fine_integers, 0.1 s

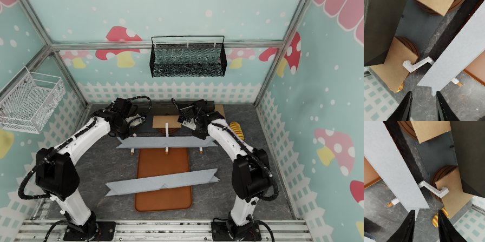R 422 -168 157, 49 1 -87, 81 -36 45, 32. L 418 196 155, 45 6 -89, -75 -52 -41, 32. Camera -119 -75 894, 63 0 -78, 0 -100 0
42173,-16798,15742,23065,15821,6184,3213,41802,19578,15474,-24681,13576,-5385,3239

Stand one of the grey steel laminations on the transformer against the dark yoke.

41380,-14952,14565,22415,18456,3620,3232,40873,17630,14769,-23790,16799,-3350,3214
